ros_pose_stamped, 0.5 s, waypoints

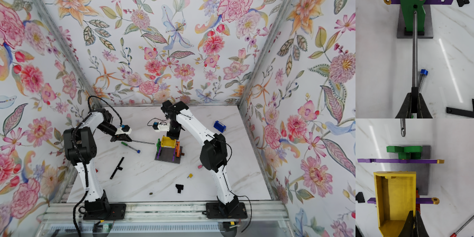R 342 -34 166, 0 14 -99, 98 -18 -3, 3. L 369 240 104, -13 -69 -71, -98 17 0, 9. Camera -120 -61 901, 64 0 -77, -1 -100 0
right_pose: {position: {x: 0.3422, y: -0.0340, z: 0.1665}, orientation: {x: -0.768, y: -0.637, z: -0.043, w: 0.056}}
right_gripper: {position: 0.0026}
left_pose: {position: {x: 0.3694, y: 0.2403, z: 0.1037}, orientation: {x: 0.595, y: -0.708, z: 0.243, w: 0.292}}
left_gripper: {position: 0.0087}

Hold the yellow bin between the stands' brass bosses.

right_pose: {position: {x: 0.3398, y: -0.0313, z: 0.1604}, orientation: {x: -0.767, y: -0.637, z: -0.041, w: 0.063}}
right_gripper: {position: 0.0000}
left_pose: {position: {x: 0.3681, y: 0.2359, z: 0.1034}, orientation: {x: 0.594, y: -0.708, z: 0.244, w: 0.292}}
left_gripper: {position: 0.0000}
